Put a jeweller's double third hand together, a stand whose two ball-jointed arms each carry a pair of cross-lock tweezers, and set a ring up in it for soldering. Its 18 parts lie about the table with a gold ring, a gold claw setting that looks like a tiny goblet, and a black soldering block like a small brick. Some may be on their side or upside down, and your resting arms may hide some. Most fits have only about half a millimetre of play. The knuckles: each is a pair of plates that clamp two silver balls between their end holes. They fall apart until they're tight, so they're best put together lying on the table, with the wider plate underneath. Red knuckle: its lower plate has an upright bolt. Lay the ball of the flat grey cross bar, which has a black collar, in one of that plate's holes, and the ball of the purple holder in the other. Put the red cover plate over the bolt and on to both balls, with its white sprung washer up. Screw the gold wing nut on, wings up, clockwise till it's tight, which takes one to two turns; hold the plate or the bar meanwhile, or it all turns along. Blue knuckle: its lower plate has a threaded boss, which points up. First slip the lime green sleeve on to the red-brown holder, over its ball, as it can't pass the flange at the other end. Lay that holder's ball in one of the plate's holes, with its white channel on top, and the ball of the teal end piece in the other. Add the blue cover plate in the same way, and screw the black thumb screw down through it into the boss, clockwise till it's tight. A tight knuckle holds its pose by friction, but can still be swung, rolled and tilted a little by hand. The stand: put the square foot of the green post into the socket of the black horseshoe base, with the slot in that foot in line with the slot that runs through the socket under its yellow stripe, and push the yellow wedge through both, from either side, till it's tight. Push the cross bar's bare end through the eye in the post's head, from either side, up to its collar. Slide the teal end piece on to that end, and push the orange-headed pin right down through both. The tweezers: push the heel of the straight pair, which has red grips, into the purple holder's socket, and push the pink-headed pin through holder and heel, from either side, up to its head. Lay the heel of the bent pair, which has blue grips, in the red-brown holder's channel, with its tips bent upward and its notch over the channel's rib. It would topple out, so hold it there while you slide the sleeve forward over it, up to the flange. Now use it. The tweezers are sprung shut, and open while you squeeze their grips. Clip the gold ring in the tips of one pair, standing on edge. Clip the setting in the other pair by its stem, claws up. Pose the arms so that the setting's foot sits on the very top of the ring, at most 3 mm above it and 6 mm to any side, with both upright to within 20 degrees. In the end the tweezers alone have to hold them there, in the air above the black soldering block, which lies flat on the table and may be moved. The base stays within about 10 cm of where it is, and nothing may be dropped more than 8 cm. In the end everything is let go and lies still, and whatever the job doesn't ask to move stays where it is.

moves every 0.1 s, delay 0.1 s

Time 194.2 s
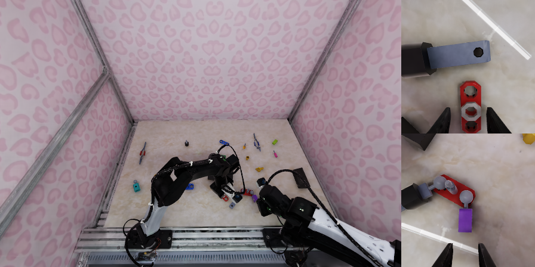C549 R570704322484586548595500532028 L528712333517596480425500434041

L498509498
L498508498
L497507498
L497507498
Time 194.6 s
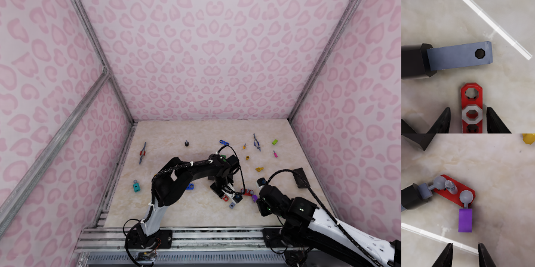C549 R570704322484586548595500532028 L528713333518596481425501434041

L497506498
L497506498
L497505499
L499503500
hold
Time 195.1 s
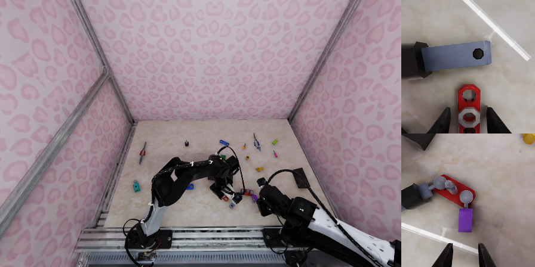C549 R570704322484586548595500532028 L528714332517596480426500433041

hold
L499501500500500500460
L499500500500501500460
L499500500500501500478
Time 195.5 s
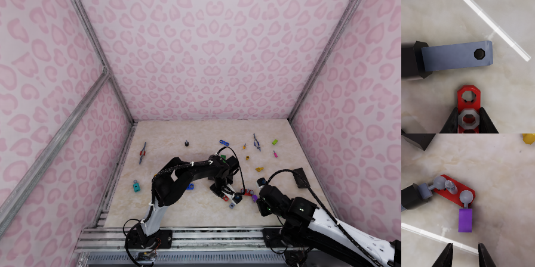C549 R570704322484586548595500532028 L528715332518596480426500433023

L500500500500501500477
L499500500500501500477
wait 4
R499490511498506501500
R499479521496512502500
R499479521496512502500
R499479524495511503500
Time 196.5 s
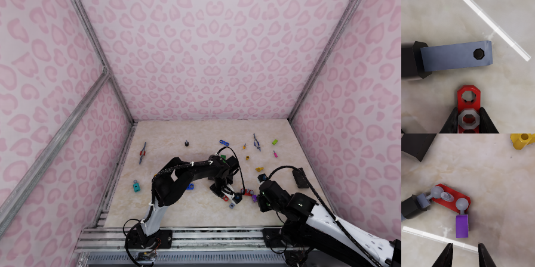C549 R570700327487587548597501524028 L528715332517596480426500433024

R501482524494512504500
R501483522495511503500
R502486524494511503500
R504488526493511503500
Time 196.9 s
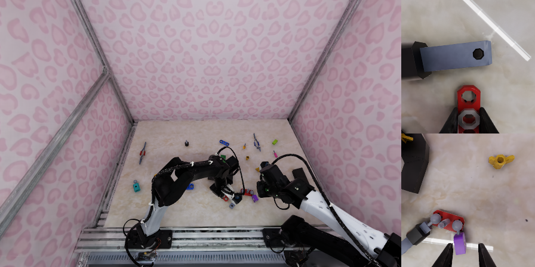C549 R570693336491588546599505510028 L528715332517596480426500433024

R506488526494512504500
R507488528494512504500 L502490500500498500490
R509491528494511504500 L503479500
R510493527493511504500 L504473501500497500490
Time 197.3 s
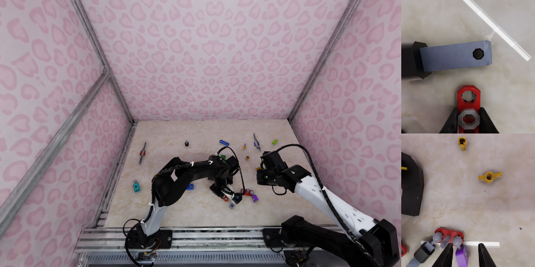C549 R573688346494590544600509496028 L528715332517596480426499433024

R514495528494512504500 L515470504501491499490
R515497528493511505500 L526470505502486498490
R515498526494511505500 L529473505502484498490
R518500527494511505500 L531477505501481499490
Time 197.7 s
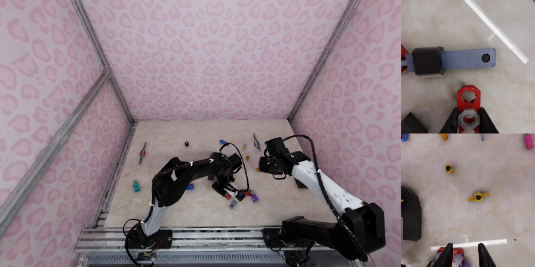C549 R578684358496591541597512481028 L531708333519596481430500429024

R519501526494510505500 L529482506500479501490
R519502524494510505500 L526486506500480501490
R511503513495506504500 L530483507500477501490
R503505501495502503500 L535480507501475501490
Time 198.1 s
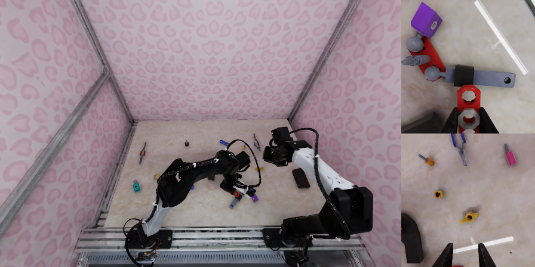C549 R586683369498592540594516469028 L540704333522596484442499419024

R499505495496500502500 L541477509501472500490
R498506494496500501500 L539478508501472500490
R498505495496500501500 L526483507501477501490
R499505495496500501500 L520487507501479502490
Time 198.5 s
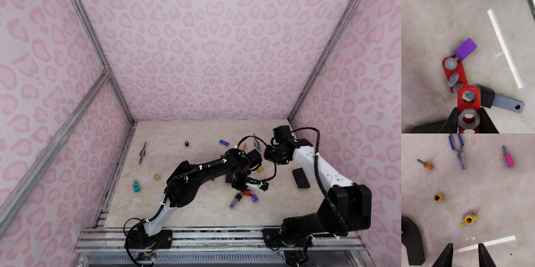C549 R586683369497592539593517468028 L552699335525596489460500408024

R499505496497500501500 L518489507501481502490
R499504497 L520489507501482501490
R499502498 L517490506502485500490
R500502499 L511495504502489500490
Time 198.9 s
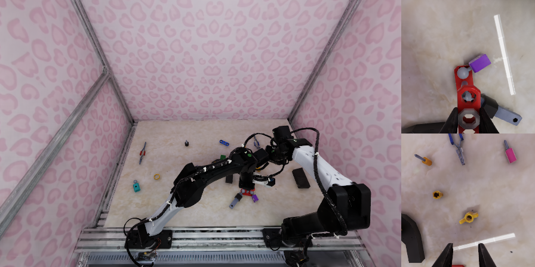C549 R586684368496593537593517468028 L558697336525597492475498403024

R500502499 L506499504502493500490
R501502499 L505502505502495499490
L505504505503496499490
L506506505503496498490
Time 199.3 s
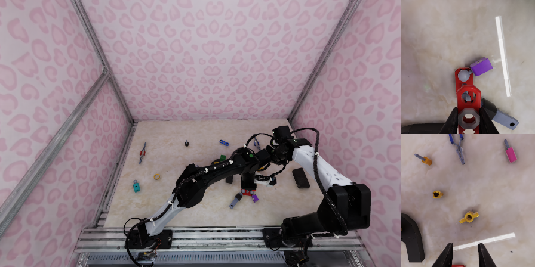C549 R586684368496593537593517468028 L559697336524597492480497402024

L506506505503497498490
L508501506504497497490
L509496507504497497490
L509495506504497497490
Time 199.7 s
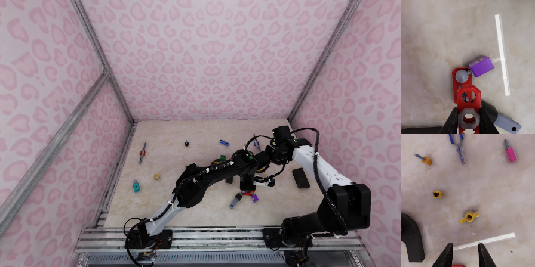C549 R586684368496593537593517468028 L558701335523597492481496402024

L508495506504497497490
L508495506504497497490
L508495506504498497490
L506495504503498498490
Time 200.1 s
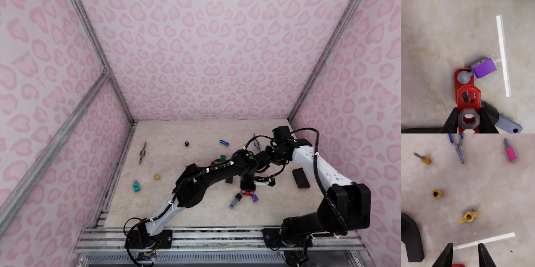C549 R586684368496593536593517468028 L559701336523597493482497402024

L505495503502499498490
L504495502
L503496502
L503496502
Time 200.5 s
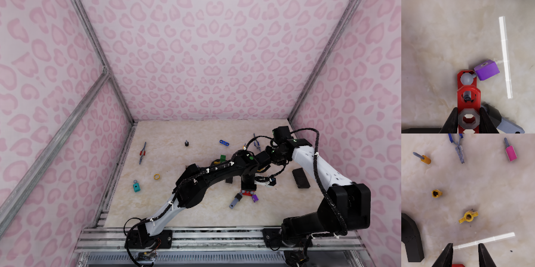C549 R586684368496593536593517468028 L560700337524597495483499401024

L502497501
L501497500
hold
hold
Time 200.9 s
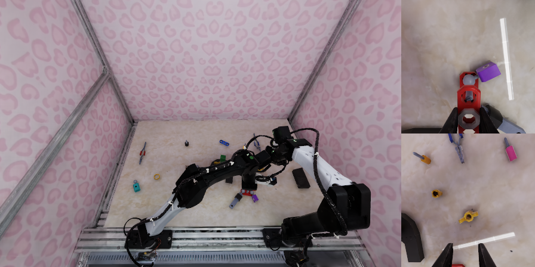C549 R586684368496593536593517468028 L560700337525597496483500401024

hold
L499503499
L499506499500500501490
L499507499
L498509499
L498512499
L497513498
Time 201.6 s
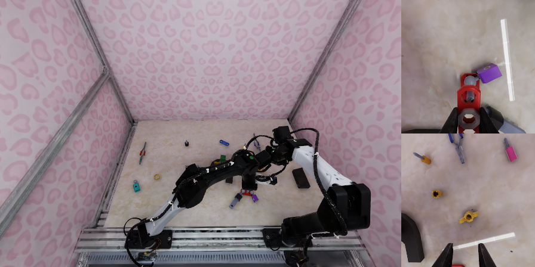C549 R586684368496593536593517468028 L561700337526596496483501401024

L497514498
L497512499
L497509499
L498507499
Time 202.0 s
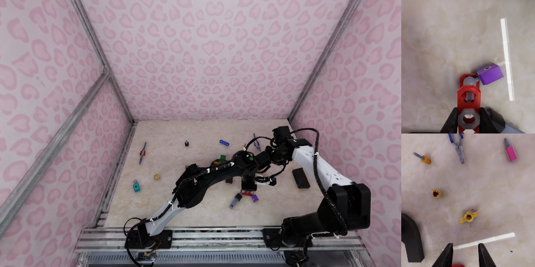C549 R586684368496593536593517468028 L561702337526596496483500401024

L497507499
L497507498
L497507498
L497507498
L498505499
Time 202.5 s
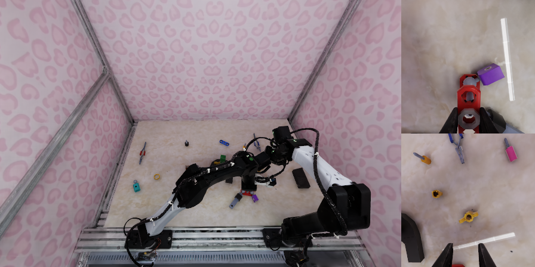C549 R586684368496593536593517468028 L561702337526597496483500401024

L499503499
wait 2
L500505500
L500509500500499501490
L499510500
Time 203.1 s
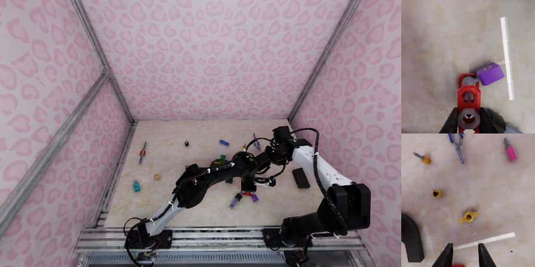C549 R586684368496593536593517468028 L560703337525597496483500401024

L500510500
L501509500
L501509501
L501509500
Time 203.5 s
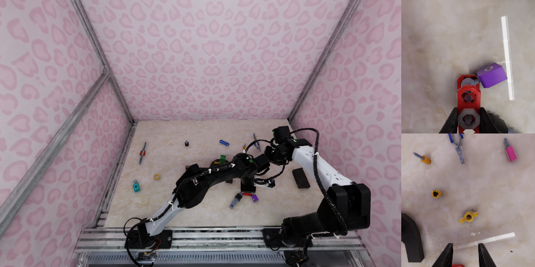C549 R586684368496593536593517468028 L560706337525597496483500401024

L500510500
L500510500
L500509500
L500507500
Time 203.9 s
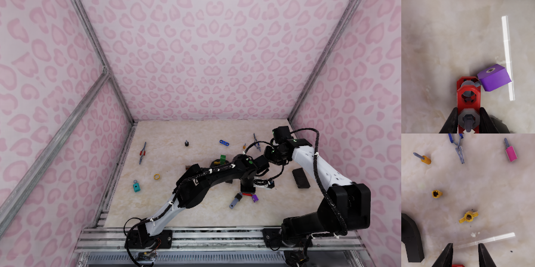C549 R586684368496593536593517468028 L560708337524597496483500401024

L500506500
L500504500
L500503500
L500503500
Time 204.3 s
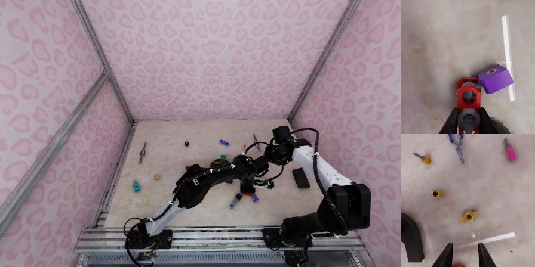C549 R586684368496593536593517468028 L560709337525597496484500401024

L500503500
L500503500
hold
hold
hold
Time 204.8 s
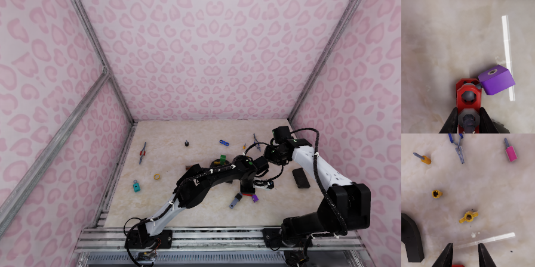C549 R586684368496593536593517468028 L560710337524597496484500401024

L500500500500500500514
L500500500500500500512
L497490502500500500511
L494480503
L491471503
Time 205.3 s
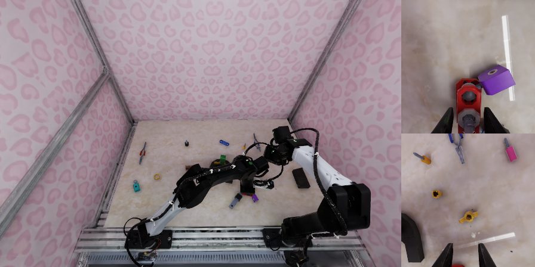C549 R586684368496593536593517468028 L560710337524597496484500401035

L491461504
L493464504
L495468504501500497500
L496473504501500497500
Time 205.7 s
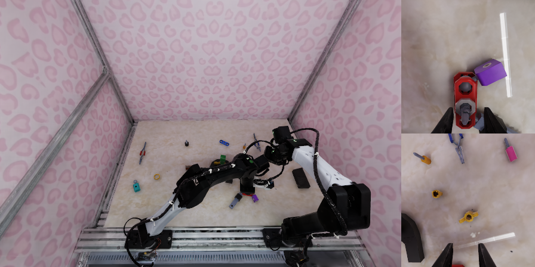C549 R586684368496593536593517468028 L558707336521598495484498401035

L497473504502500496500
L498473505502500496500
L499473505502500495500
L500475505502500495500
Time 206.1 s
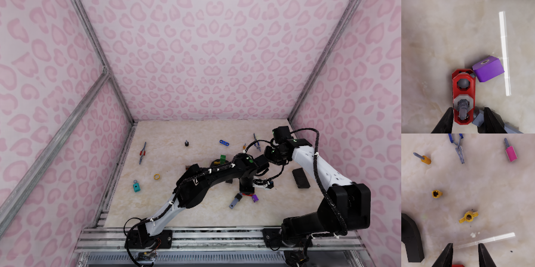C549 R586684368496593536593517468028 L557705336521598494484498401035

L501482504502501496500
L501492501
L501501499
L500505498
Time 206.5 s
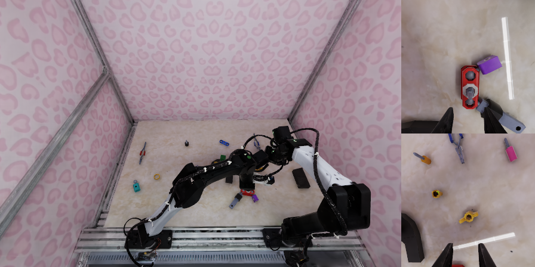C549 R586684368496593536593517468028 L558699338525597497484501401035

L500505498
L500505499
L500505499
L500505499
L500505499
L500504499
L500504499
L500504499
R499502500499494498512 L487500495501499500500
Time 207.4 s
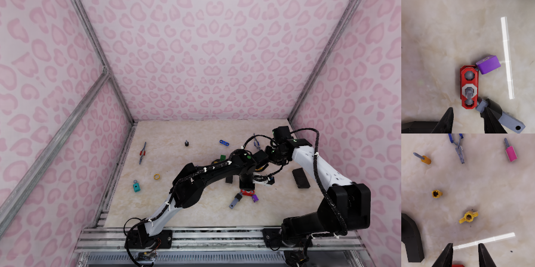C549 R586684368496593536593517468028 L558699337525597496483501401035

R499504500498488497512 L473495490503499500500
R499505500498486496507 L469488489504498499500
R498507500498482496500 L473471493508498494500
R499507501498480496500 L476465497511498491500
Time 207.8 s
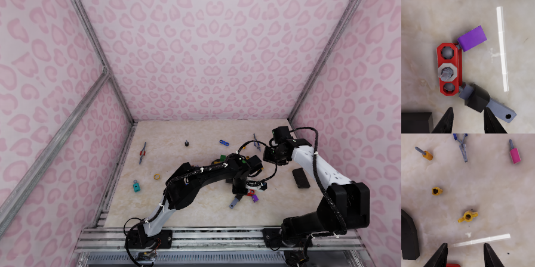C549 R585685368495593535596514476039 L548702332520598494483498401035

R499507501498481496500 L476472497510498493500
R498507501497480496500 L473476496510498494500
R497507501498479496500 L471479496510498495500
R498505501498480497500 L471482496509497496500
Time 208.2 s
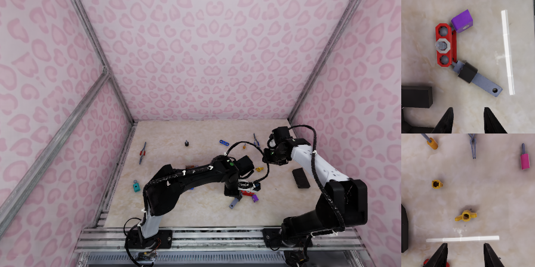C549 R585687368493594532599510492039 L538695329526597501484505401035

R498504501498480496500 L471479496509497496500
R498504501498479496500 L470478496510497495500
R497503501498480497500 L471481496509497496500
R497501502498479497500 L468480495509497497500
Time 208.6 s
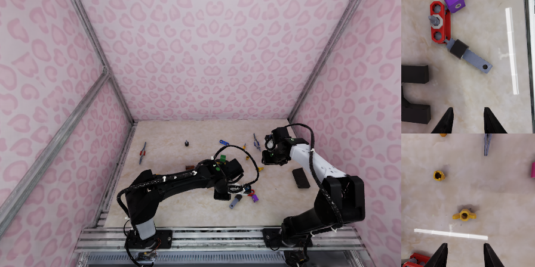C549 R585690368491595529599506510039 L527691325528596507486511402035

R498501502498478497500 L468480495509497497500
R498501502498480497500 L469484495508497498500
R497503501498478497500 L479488498506498498500
R497504500498476496500 L490494502504498499500
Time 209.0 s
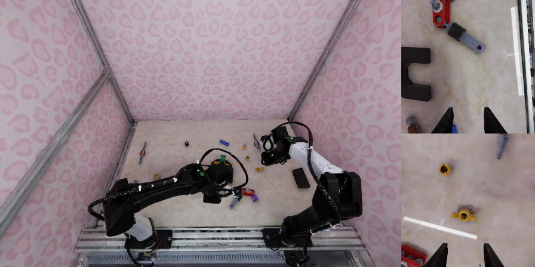C549 R585691369490596525596503528039 L518685323532594513487518402035

R496504501497473496500 L495499504503499501500
R496505501497471495500 L496501504
R496505501497470495500 L497500504
R496505499497470496500 L497500504
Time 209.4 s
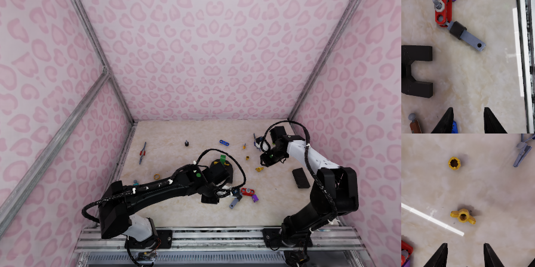C549 R584694369489597521587499550039 L516684322533593515488520403035

R496505498496470496500 L497500503
R496505499496470496500 L498499502
R496505499496470495500 L499499502
R496506498496470495500 L500498501
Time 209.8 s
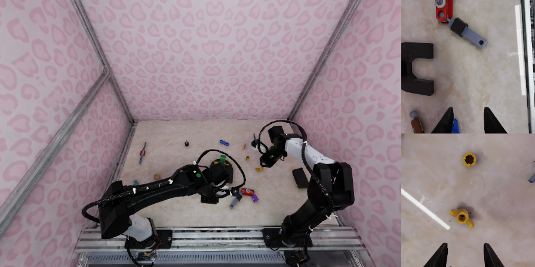C549 R584696370489598516570496571039 L516685323531594516488521403035

R496506497496470495500 L500498501
R496507497496469494500 L501498501
R497507497495469494500 L501498500
R498507497495470493500
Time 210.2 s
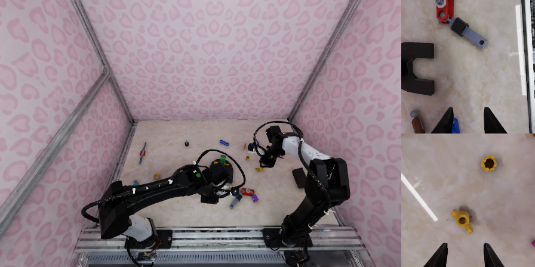C549 R583698370490599511548495587039 L516685323531594516488521403035

R499506497495470493500
R500506496495470493500
R500507496495470493500
R500507495495470493500
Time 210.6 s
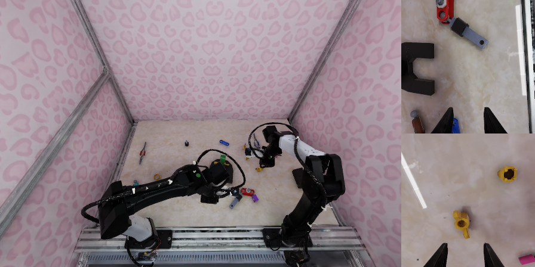C549 R582701371493600507523495597039 L516684323532593516488521403035

R500508495494470493500
R500507496494470493500
R500505496495477494500
R501502494496485496500
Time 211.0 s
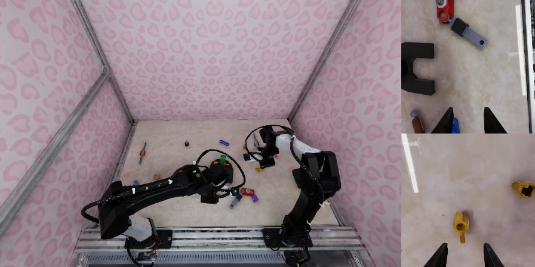C549 R582703371497600504496496600039 L516684323532593516488521403035

R501500494496492497500
R501500494496495498500
R501500494496496498500
R500500494496497499500
